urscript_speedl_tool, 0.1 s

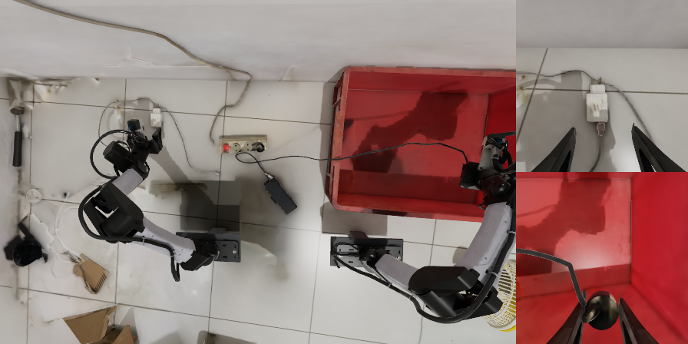R 488 946 -67, 16 97 20, 98 -13 -14, 35. L -533 1125 57, 5 68 73, 100 -2 -5, 62. Camera 1201, -12 99 -8, 99 12 0

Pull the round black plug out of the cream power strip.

speedl(in_tool([-0.036, 0.001, 0.137, 0.11, -0.12, 0.07]), a=5) # right
rq_move(255) # right
speedl(in_tool([0.002, -0.004, 0.003, -0.01, -0.01, 0.03]), a=5) # left
rq_move(85) # left
